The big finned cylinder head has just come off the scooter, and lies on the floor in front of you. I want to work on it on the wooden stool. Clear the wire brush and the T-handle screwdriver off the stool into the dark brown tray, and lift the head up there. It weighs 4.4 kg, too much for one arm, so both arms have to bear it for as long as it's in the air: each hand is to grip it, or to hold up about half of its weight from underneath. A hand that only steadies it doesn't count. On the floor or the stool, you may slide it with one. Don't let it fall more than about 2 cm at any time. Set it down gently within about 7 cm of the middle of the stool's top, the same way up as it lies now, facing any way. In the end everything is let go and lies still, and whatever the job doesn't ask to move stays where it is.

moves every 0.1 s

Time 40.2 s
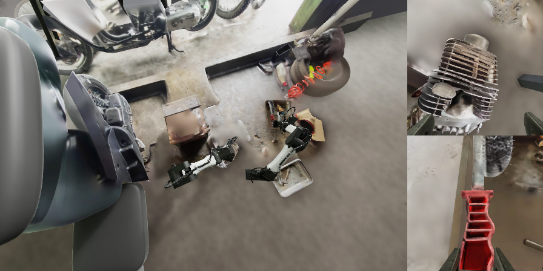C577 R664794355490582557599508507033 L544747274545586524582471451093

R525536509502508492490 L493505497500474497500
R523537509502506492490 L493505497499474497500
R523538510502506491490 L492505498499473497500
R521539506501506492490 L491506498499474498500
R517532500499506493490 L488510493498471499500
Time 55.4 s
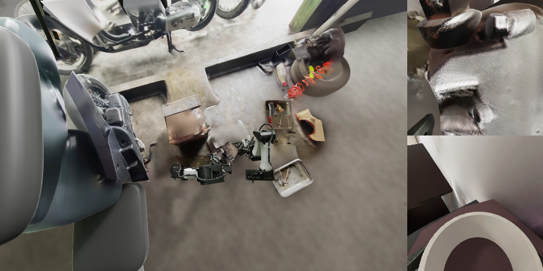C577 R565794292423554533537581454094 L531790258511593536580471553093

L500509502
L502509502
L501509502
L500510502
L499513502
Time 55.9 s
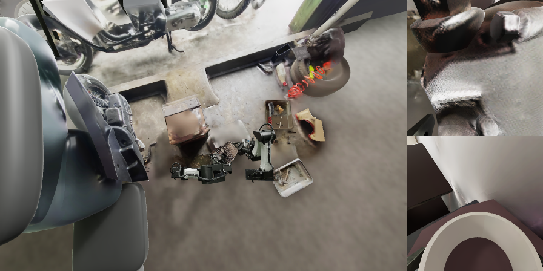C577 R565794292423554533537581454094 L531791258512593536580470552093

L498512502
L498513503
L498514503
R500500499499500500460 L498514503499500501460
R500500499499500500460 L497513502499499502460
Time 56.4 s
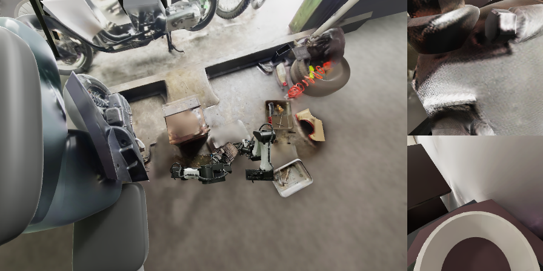C577 R566794292423555533538580454077 L532791259514592536579468552086

R500500500500500500460 L500500500500500500460
R500500500500500500460 L500500500500500500460
R500499500500500500460 L499500500500500500460
R501498500 L499499500
R501497500 L499498500
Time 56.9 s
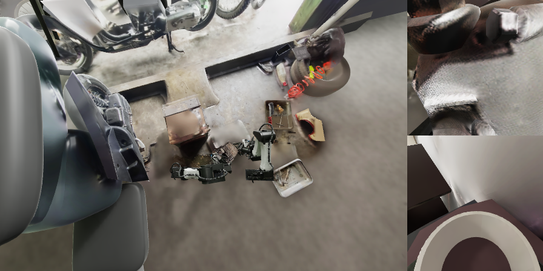C577 R566794292423555533538580454077 L532791258515592536579467552085

R500496500 L498497500
R500495500 L498496500
R500494501 L498496500
R500495501 L498496500
R499489500 L499492501501499499490
R499484500 L499488501502499498490
R498479499 L500484502503499497490
R498474499 L501481502505499496490
R498470497 L502477504506499495490
R498467498 L503474507508499495490
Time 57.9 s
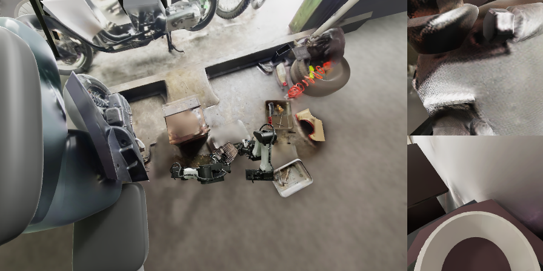C577 R566793290426560531542577452077 L532790257518593532578467553083

R497464501502500504490 L502471509509498496490
R495461505504500506490 L501468512511497498490
R493458509506499508490 L500466516513497499490
R500500500500500500490 L500500500500500500490
R500500500500500500490 L500500500500500500490
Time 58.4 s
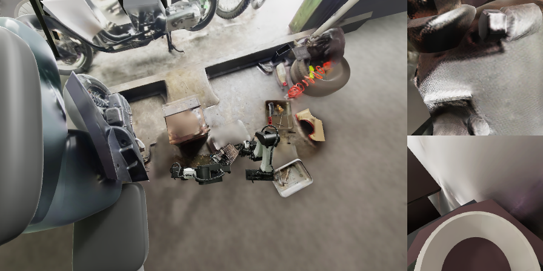C577 R568792288430565529546572448077 L533789254523594526578467553081

R499499502 L499505503
R500497501 L499504503502498500460
R500497501 L498504503502498500460
R500495501 L497503503502498501460
R499492501 L497502503
R499490501 L497501503
R500488501 L497500503
R500486501 L497499503
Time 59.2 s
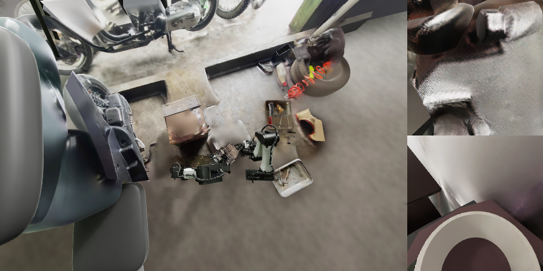C577 R568792288429565529546573449077 L534789254523594525578467553080

R500484501 L498497503
R499482500 L499496503
R499480500 L498495503
R499479499 L498494503
R498477499 L497493503502499501490
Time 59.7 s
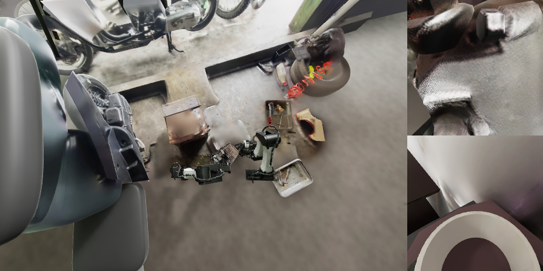C577 R568791288431567528548571449077 L534789254524594525577466554080

R498476499501501503490 L496492503503499502490
R497474499501501504490 L495491504503499503490
R495475500501501505490 L494492504504499503490
R494476501502500506490 L493492505504499504490
R493476502502500508490 L492493506505499504490
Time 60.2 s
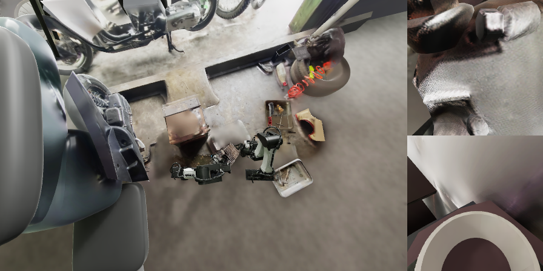C577 R569790287434570528550568447077 L535788253526594523576465555080

R492476502503500508490 L492493506505499504490
R492476502503500508490 L492493506505499505490
R492476503503500508490 L491493506505499505490
R492477503503500508490 L491494507505499505490
R490478507504499509490 L491495509506498505490
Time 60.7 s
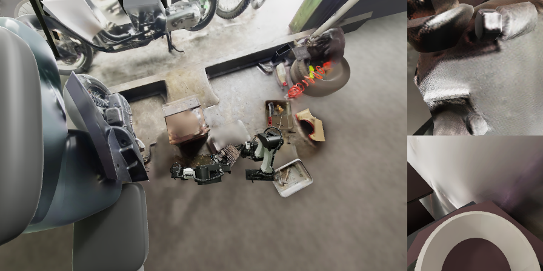C577 R570790285436572527551566444077 L536788251527594520577467555079

R489478510505498510490 L490496511507499505490
R488477513506498510490 L490497513508499505490
R488477513507498510490 L490497513508499505490
R488477514507498510490 L491498513508499505490
R488477514507498510490 L491498513508499505490
R487476516508498511490 L490496516511498505490
R486476517509498512490 L490495519513497505490
R484473519510498514490 L490492521515497505490
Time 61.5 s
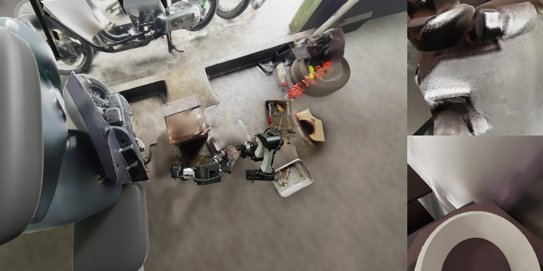C577 R570790284435572526550565444077 L536787251527594520577467555079

R483470521511498515490 L490489524517496505490
R482469522512498516490 L490486527518495505490
R482467523512499517490 L490484529519495505490
R483469523512499517490 L492484530520495504490
R483470523512500517490 L493484530521494503490
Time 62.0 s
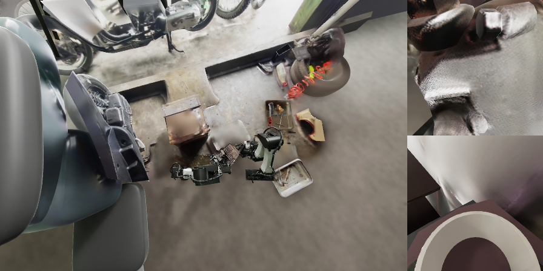C577 R568788286432567528548570448077 L534785253523594525578467553079

R485472521511500516490 L495486528520494502490
R486475519509500515490 L496487526518494501490
R488476517508500514490 L498487525516494501490
R489476517507500513490 L498488525516494500490
R489476517507500513490 L499488525516494500490
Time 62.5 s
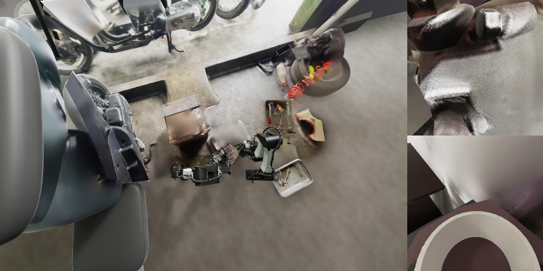C577 R567787287430566529547572449077 L533785254522594527578466552079

R489476517507500513490 L499487524515494500490
R489476517507500513490 L499487524515494500490
R489476517507500513490 L499488524515494500490
R486476515507500513490 L496488522515494500490
R483477514507500513490 L493489521515494500490
R481477513507500513490 L491489520515494500490
R479478511507501513490 L489490519515494500490
R480478510507501513490 L489490519515494499490
R480477510507501512490 L489491519516494499490
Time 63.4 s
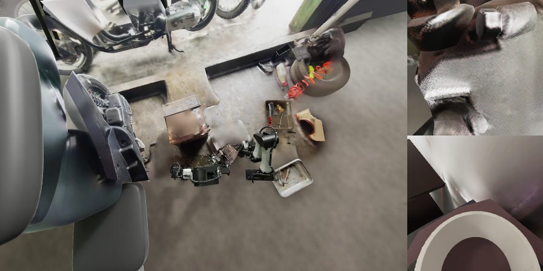C577 R564788286429565529546573449077 L530785252521594527578467553079

R483476512508501512490 L493490521516494499490
R484476512508501512490 L493490520516494499490
R484477512508501512490 L493491520516495499490
R484476512508501512490 L494491520516495498490
R486476513508501511490 L496490521516494498490
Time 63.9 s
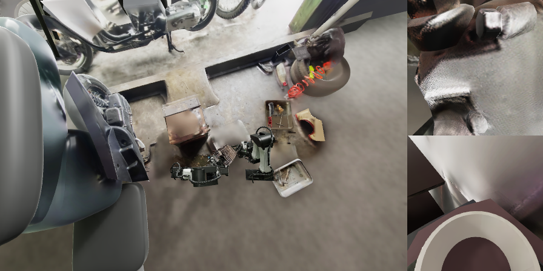C577 R562788285429564529546573449077 L528785251520594527579468552079

R488475514508501511490 L498490522516494498490
R489475514508501511490 L499489522516494498490
R490475514508501511490 L499489522516494498490
R490475514508501511490 L499489522516494498490
R490475514508501511490 L499490522516494498490
R490475514508501511490 L500489523516494498490
R490475514508501511490 L500489523516494498490
R487476513508501511490 L497490522516495498490
R484476512508501511490 L494490521516495498490
R482477510508501511490 L492491519515495498490
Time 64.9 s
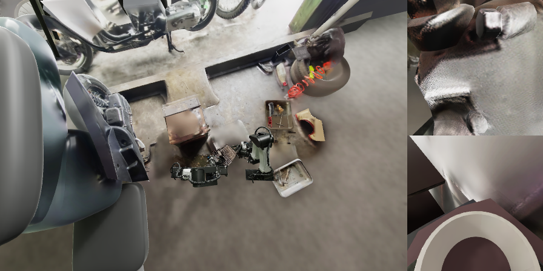C577 R561788284429564529545573449077 L526785251521594528579467552079

R481478510508501511490 L492492518515495498490
R481478510508501511490 L493492519514497498490
R484478511508501510490 L496492520514496497490
R487477513508501510490 L499491521514496498490
R489478513508501510490 L501491521514496498490
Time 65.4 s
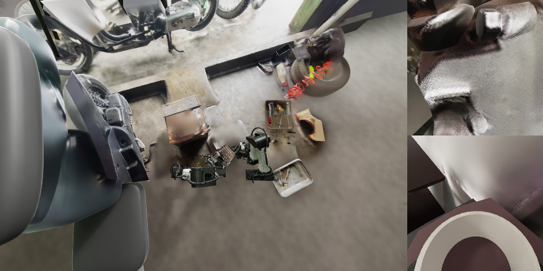C577 R558788283428564528545573449077 L523785250521594527579467551079

R490478513508501510490 L502491521514496498490
R490478513508501510490 L502491521514496498490
R490478513508501510490 L502491521514496498490
R490478514509501510490 L502491521514496498490
R490478514509501510490 L502491521514496498490
R491476516509501510490 L503490523514496498490
R492475517509501510490 L504488525514497498490
R494472519509502510490 L505485527514497498490
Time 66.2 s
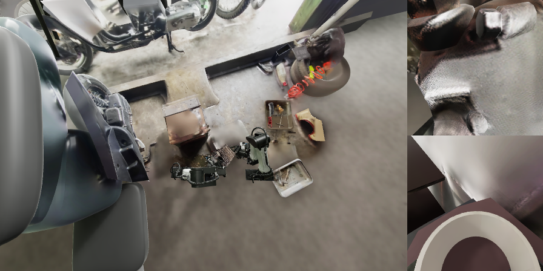C577 R558788283428564529545573449077 L523785250521594527580467551079

R495470521509503509490 L507482530514498498490
R497466524509503509490 L509478534514498498490
R500464526509504508490 L512475536514498498490
R503462527508504508490 L515473538513498497490
R505461527507504507490 L517471538513498497490
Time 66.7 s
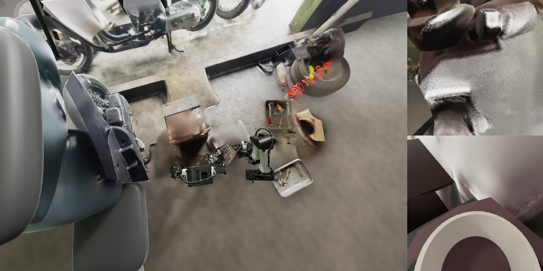C577 R560783286429562533542575449077 L524781255521593529582467547079

R506459527507504507490 L519469537512498497490
R507458527506504507490 L520466536511498497490
R507457526506504507490 L521464535510498496490
R507456526505504507490 L521463535510498496490
R507454527505504507490 L521462535510498496490
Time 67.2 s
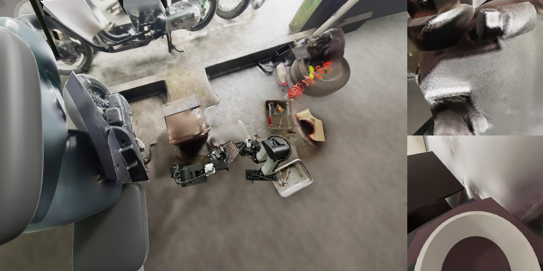C577 R566773290431562537540575448077 L528772260524592530584465542079

R507454526505503507490 L521461536510498496490
R506453527505503507490 L521459537510498496490
R505451528506503507490 L520458537510497496490
R503448528506502507490 L519455535510497496490
R501445529507502506490 L519453536511496496490
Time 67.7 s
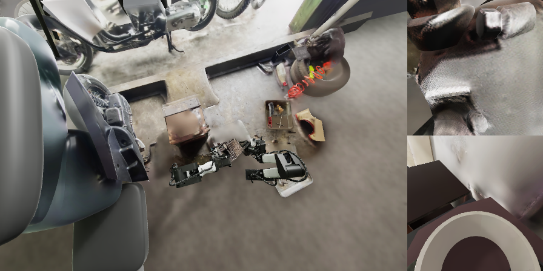C577 R571764291434564540538574445077 L532763264527593527586464538079

R500441531508502506490 L518450536512496495490
R499438533509501506490 L517448537513496495490
R498433534510501505490 L517444538513496494490
R498428534510502505490 L517441538514496494490
R497436534511501505490 L516449537514495494490
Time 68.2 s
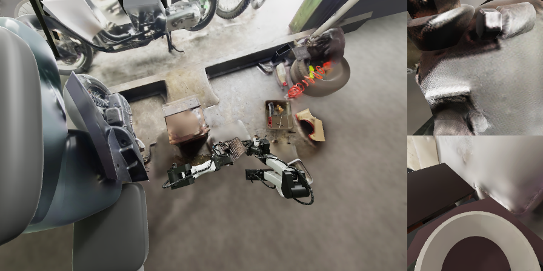C577 R573754290436565541536573442077 L533753265528593524587465535079

R496431532511501505490 L516444536515496493490
R496425531511502504490 L516439535514496493490
R496428532512502504490 L516443535515496493490
R496434534513501504490 L516450536516496493490
R495427533514502503490 L515445536517496492490
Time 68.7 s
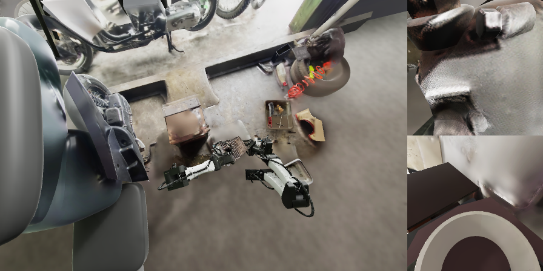C577 R574748290436565541536572440077 L533746265528593522587466535079

R495431533514502503490 L516449535517496492490
R495433533514502503490 L516450535517495492490
R495423533515502503490 L515441536518496492490
R496426533515502503490 L516445536518496491490
R496429533516502503490 L517447536518496492490
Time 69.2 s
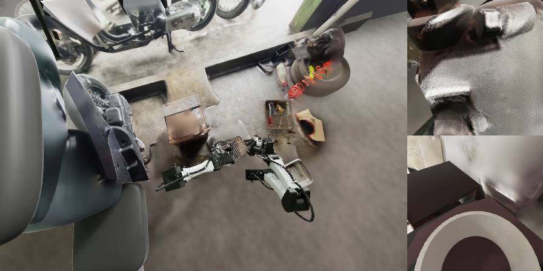C577 R573742289437566540536571439077 L532741264528594521587466535079

R497435533516502503490 L517454536519496492490
R497424531516503503490 L516443535518497491490
R497425531516503503490 L517444535518497491490
R497426532516503503490 L517445535519497491490
R497432533517503503490 L517452536519497491490
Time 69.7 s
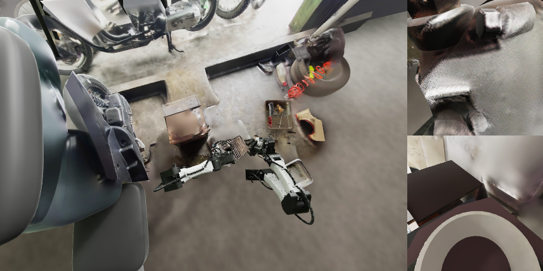C577 R573739289437566540536571439077 L532737264528594520587466535079

R497436533516503503490 L518456536519497491490
R497436533516503503490 L518456536519497491490
R497436533516503503490 L518456536519497491490
R497422530517504502490 L517443534519498491490
R498424529516503502490 L517445532518497491490
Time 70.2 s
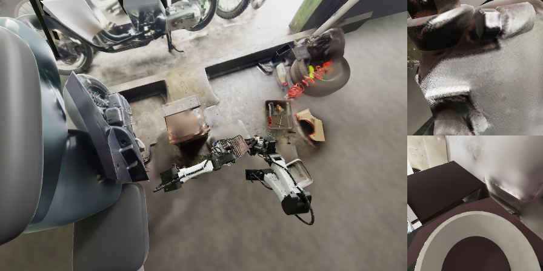C577 R573735290437566541535571439077 L532733266528594521588466534079

R498429527516503502490 L516452529518497491490
R497426524515503501490 L515449526517497490490
R497418519514504500490 L515441522516498489490
R498421519514504501490 L516443522515498490490
R499428521515504501490 L516450523516498490490
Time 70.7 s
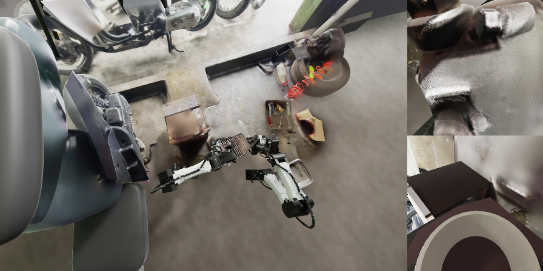C577 R572725290438565543535572440077 L531724267528593523588465533079

R499426519515504501490 L517448523516499490490
R499418516514505500490 L517441521515499489490
R499419517515505500490 L517443521516499489490
R501427518516505501490 L518451522517499489490
R501426516516505501490 L518450521517500489490
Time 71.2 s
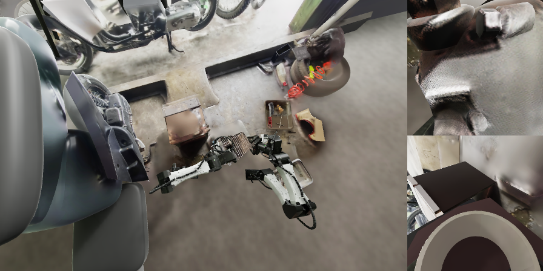C577 R571717290439566544535572440077 L530716267529593523588465532079

R501420514515505501490 L519443520515501489490
R501421514515505501490 L519444520516500489490
R501429516516505501490 L519452522517500489490
R502430515516505501490 L520454521517501489490
R502425513515506501490 L520449520516502488490
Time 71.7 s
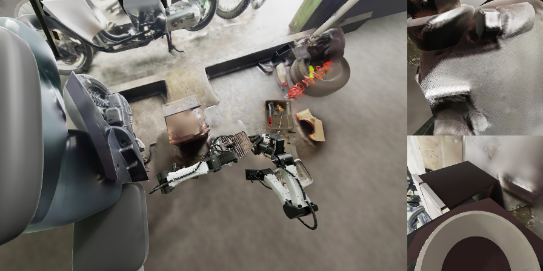C577 R571710290440567544535571439077 L529709266530593523588464532079

R502426513515506501490 L520449520516501488490
R501423514516506501490 L520447520516502489490
R501425514516506501490 L520448520516502489490
R502424513516506501490 L520447520516502489490
R503425513516506501490 L521448520516502488490
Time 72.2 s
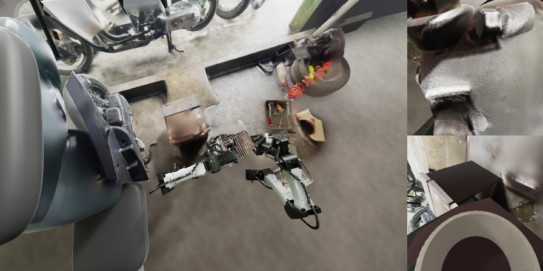C577 R570700288441567545535571439077 L528700266531592523588463530079

R503430514516506501490 L522452521516502488490
R504434515516506501490 L523455521515501489490
R504437516516506501490 L524458521515501489490
R505440516516507500490 L525460521515501489490
R506444517516507500490 L526465522515501489490
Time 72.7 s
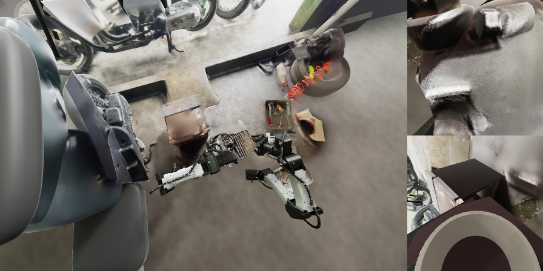C577 R569694287441567545535571439077 L527694265532592523588462528079

R506448518516507500490 L527468522515501489490
R507450518516507500490 L528471523515501489490
R507451518516507500490 L528471523515500488490
R507450518516507500490 L528471523515500488490
R507450519516507500490 L528471523515500488490
R507450519517507500490 L528471523515500488490
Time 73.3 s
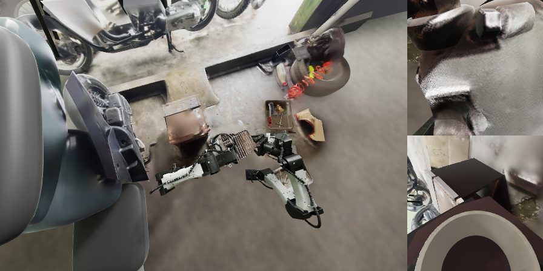C577 R569694287441567545535571439077 L527694265532592523588462528079

R507450519517507500490 L528471523515500488490
R507450519517507500490 L529471523515500488490
R507450519517507500490 L529471523515500488490
R507450519517507500490 L529471523515500488490
R507449520517507500490 L529471523515500488490
R507449520518506500490 L529471523515500488490
R507449520518506500490 L529471523515500488490
R507449520518506500490 L529471523515500488490
R507449520518507500490 L529471523515500488490
R507449520518506500490 L529471523515500488490
R507449520518506500490 L529471523515500488490
R507449520518506500490 L529471523515500488490
R504460515518506500490 L524482518515500488490
R500470511518507500490 L519492513515500488490
R497480507518507500490 L515502509514500488490
R495486504518507501490 L511508507514499488490
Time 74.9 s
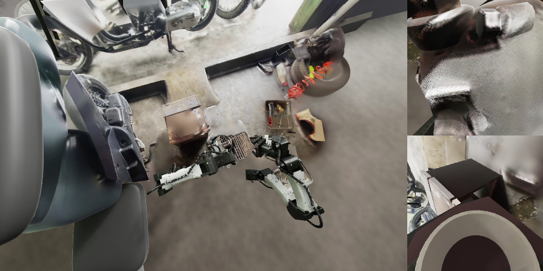C577 R567699284443569545535570437077 L525699263532592522589463527079

R496484505518506501490 L511506507514499488490
R497479509519506501490 L512502509515498488490
R500469514520505501490 L516492514516498488490
R500466517521505501490 L516490516517498488490
R500464518522505501490 L516488517517498488490
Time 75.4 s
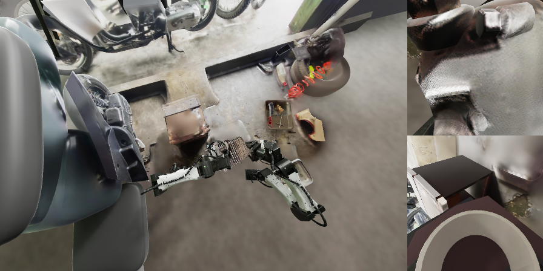C577 R565708279443570543535568436077 L522708258533592521589462527079

R500464519522505501490 L516487518517498489490
R500463519521505502490 L516486518516497489490
R501462519521505501490 L517484519516497489490
R501462520522505501490 L517485519517497489490
R502459521521505501490 L518482520516497489490
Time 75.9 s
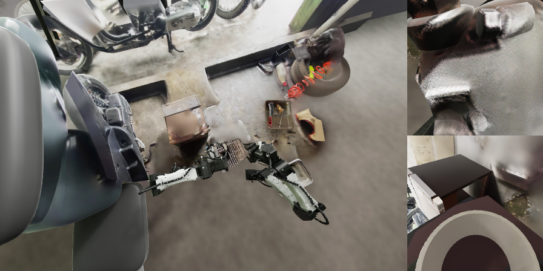C577 R563711277443570543534568435077 L520711257533592521589462526079

R502460521521505501490 L518483520516496489490
R502460521521505501490 L518483520516497489490
R502461521521505501490 L518484519516497489490
R502461521521505501490 L518483520516496489490
R503458522521504501490 L519481521516496489490
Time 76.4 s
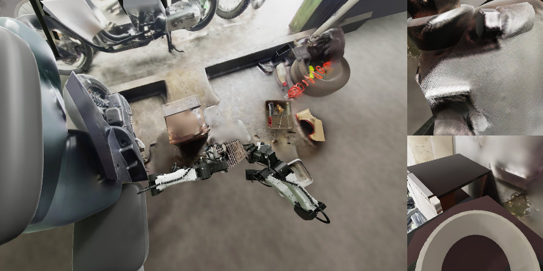C577 R562713276443570543534568435077 L519713256533592521589462526079

R504456523521505501490 L519479522516496489490
R504455524522505501490 L520478522516496489490
R504455524522505501490 L520478522516496489490
R504455524521505501490 L520478522516496489490
R504456524521504501490 L520478522516496489490
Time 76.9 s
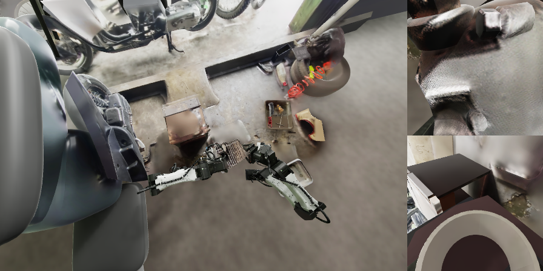C577 R562713276443570543534568436077 L519713256533592521589462526079

R504456524521504501490 L520478522516496489490
R504456524521504501490 L520478522516496489490
R504459522519504500490 L518481521514497490490
R503462521517504500490 L517484520513497491490
R503465520515503500490 L517486518512497492490
R503467518514503500490 L516488516511498493490
R503470517512503500490 L515490515510498494490
R503473516510503500490 L514492514509498495490
R503473516510503500490 L514492514509498496490
R503472516511503499490 L514492514509499495490
R503471517511503499490 L515491515510499495490
R503471517511503499490 L515491515510499495490
R503471517512503499490 L515491515510499495490
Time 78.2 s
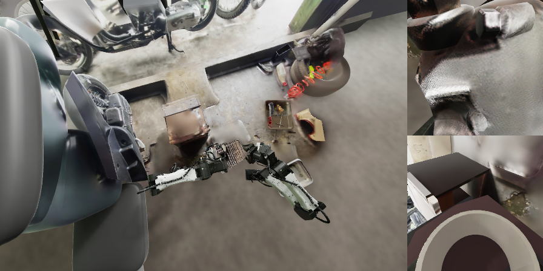C577 R562714276442570542534567435077 L519714255533592520589463527079

R503470517512503499490 L515491516510499495490
R503470517512503499490 L515490516510499495490
R503470517512503499490 L514490516510499495490
R503470517512503499490 L514490516510499495490
R503470517512503499490 L514490516510499495490
R503470517512503499490 L515490516510499495490
R503470516512503500490 L515490515510499495490
R502472515511503501490 L514491515510499496490
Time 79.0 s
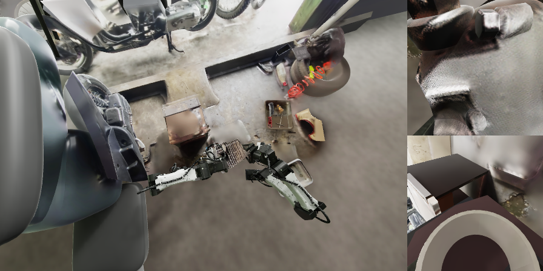C577 R562713276444571542536567435077 L519713256533592520589462527079

R500500500500500500490 L500500500500500500490
R500500500 L500500500
R499502499
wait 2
R498501499 L500500500
R497501499 L501501500
R497501499
R497501499
R497501499
R497501499
R497501499
R497501499
R497501499
R497499500 L502499501500500500490
R497498501 L502497502
R497495502 L502495503
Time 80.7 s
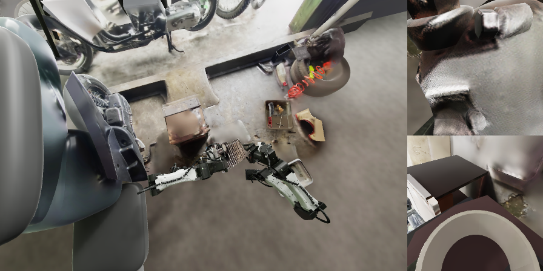C577 R563713276445572542536566435077 L520713256534592520588461527079

R497492503 L503492505
R497489504501500501490 L504490506
R497486504 L504487507503500500490
R497484505503500502490 L505485508503500500490
R496483506503500503490 L505484509504500500490
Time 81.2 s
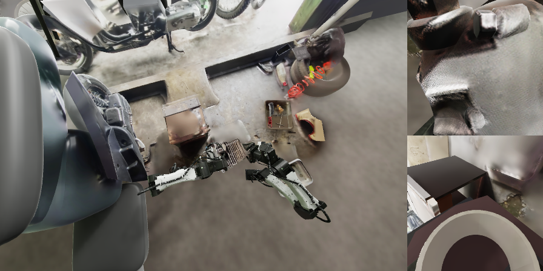C577 R563711277446573541538565434077 L520712256535592519588461528079

R496483506503500503490 L506484510504501500490
R496484506503500503490 L506484511504501500490
R496483506503501504490 L507483511504501500490
R497483506503501504490 L508483511504501500490
R497482507503500504490 L508482511503500500490
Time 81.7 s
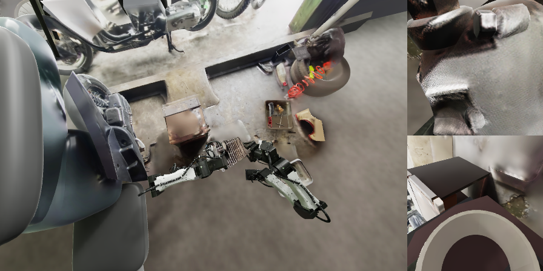C577 R563708279446573542537566434077 L519709258535592520588461527079

R497480507503500503490 L509480512503500500490
R497479508503500504490 L509479513503500500490
R496478509503500504490 L508478513504500500490
R496477509503500504490 L508477514504501500490
R496475509503499504490 L508476514504501500490
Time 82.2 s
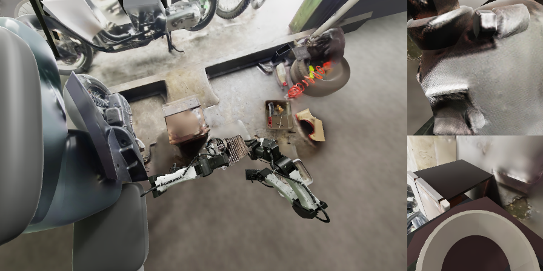C577 R563703282447573544537566434077 L520704261534592521588461527079

R496474509504499505490 L507475515504501499490
R496473509504499505490 L508475515504501499490
R496474509504499505490 L508475514504501499490
R495474509503499505490 L508474514504501499490
R495474509504499505490 L508475514504501499490
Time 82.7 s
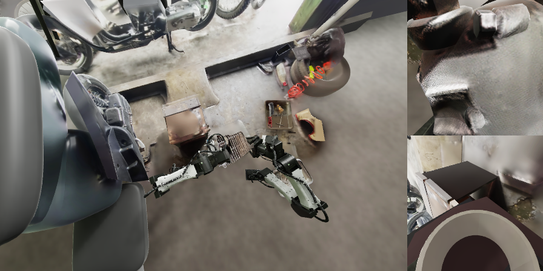C577 R564696285448572545536567435077 L520697265533592522589461526079

R495474509504499505490 L508476514504501499490
R495476508504499505490 L508477514504502499490
R496476508504499506490 L508478513504502499490
R495477507504498506490 L508479513504502499490
R495478506504498506490 L508480512505502499490
